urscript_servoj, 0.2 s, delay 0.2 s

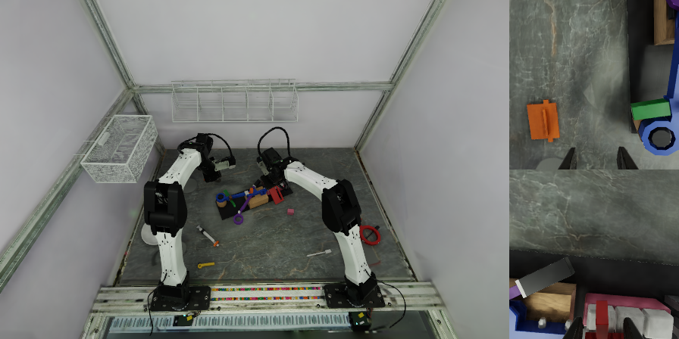R joints 34 129 109 -46 6 2, 457 -28 80, 38 13 -92, 49 -87 8, 32. L joints -8 119 105 -60 12 64, 456 210 126, 24 -24 -94, -93 -32 -16, 33. Camera -114 58 871, 64 -2 -77, -2 -100 1
servoj([0.5862, 2.2515, 1.8991, -0.8059, 0.0974, 0.0340]) # right
rq_move(168) # right
servoj([-0.1321, 2.0741, 1.8324, -1.0397, 0.2045, 1.1140]) # left
rq_move(166) # left

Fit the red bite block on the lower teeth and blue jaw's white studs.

servoj([0.5862, 2.2515, 1.8992, -0.8058, 0.0965, 0.0338]) # right
rq_move(255) # right
rq_move(168) # left
